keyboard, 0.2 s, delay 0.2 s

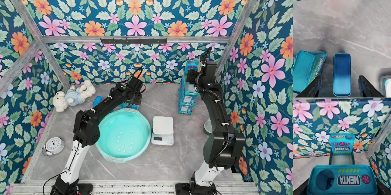R 279 578 636, 8 45 89, 100 0 -9, 80. L -78 781 608, 8 87 49, 98 1 -18, 59. Camera 905, 0 78 63, 100 0 0

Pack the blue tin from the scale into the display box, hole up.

R> d1 s1 x10
